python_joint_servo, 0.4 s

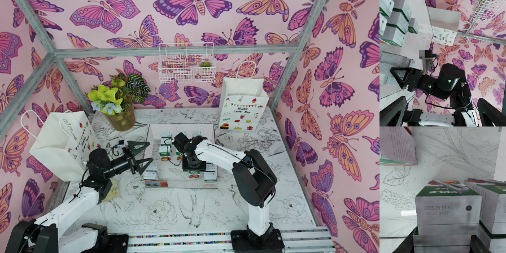R joints 42 109 79 -54 9 45, 295 -71 75, 19 -4 -98, -5 -100 3, 52. L joints -12 64 25 32 47 -93, 288 117 235, 51 -85 -9, 18 0 98, 92. Camera -133 -40 919, 62 -1 -78, -3 -100 -1
right.servo_j([0.737, 1.897, 1.381, -0.938, 0.160, 0.781])
right.gripper.move(0.052)
left.servo_j([-0.211, 1.116, 0.429, 0.561, 0.816, -1.624])
left.gripper.move(0.092)

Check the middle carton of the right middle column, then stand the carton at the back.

right.servo_j([0.744, 1.863, 1.439, -1.025, 0.155, 0.788])
right.gripper.move(0.036)
